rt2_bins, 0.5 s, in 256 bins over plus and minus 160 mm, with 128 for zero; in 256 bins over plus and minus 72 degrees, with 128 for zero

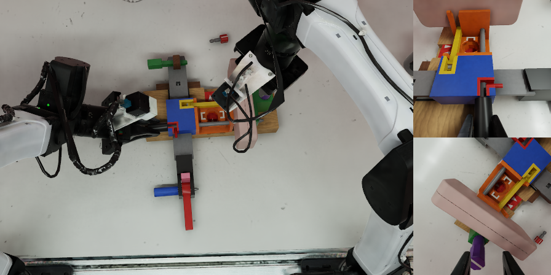R 316 -119 165, -5 13 -99, 74 67 5, 34. L 278 63 53, 5 -86 -50, -100 -6 -1, 17. Camera 0 0 854, 31 -5 -95, -3 -100 4

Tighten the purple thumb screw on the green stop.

0 127 130 128 128 128 128 161 128 128 128 128 128 128 255
